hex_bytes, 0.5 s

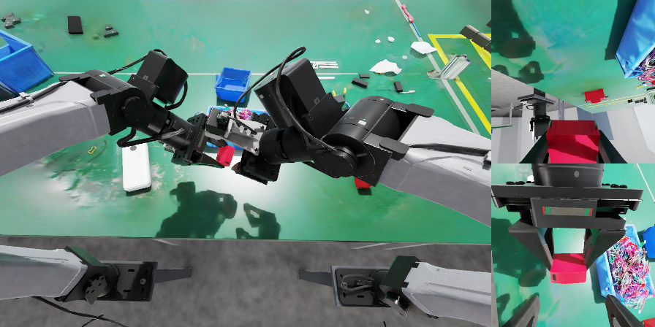R -12 382 207, -58 76 30, 26 -18 95, 67. L -57 423 222, 69 72 -8, 26 -14 95, 42. Camera 561, -1 90 43, 100 1 0

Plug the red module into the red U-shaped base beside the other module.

7F88078C38058027FE476800800800800800800A81
